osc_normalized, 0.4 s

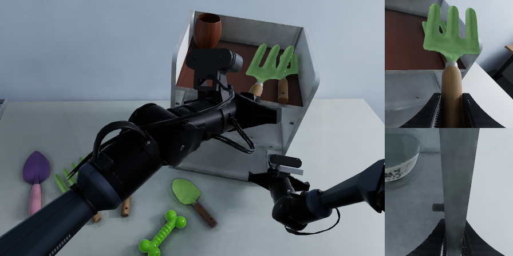R 364 -161 68, 87 -23 -43, -25 -97 1, 11. L 261 23 415, 65 -69 -32, -57 -72 38, 21. Camera -111 182 728, 70 -12 -71, -9 -99 8

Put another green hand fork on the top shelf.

[0.000, 0.000, 0.000, 0.000, 0.000, 0.000, 1.00, 0.404, -0.330, -0.130, 0.267, 0.115, 0.241, 1.00]
